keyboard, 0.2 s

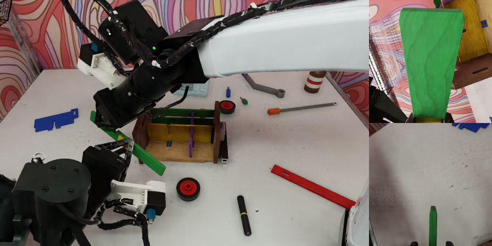R -162 309 350, -69 69 20, 49 25 84, 21. L -119 341 304, 32 18 93, -37 93 -5, 23. Camera 495, -2 68 74, 100 3 0

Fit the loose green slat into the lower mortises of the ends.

L> x23
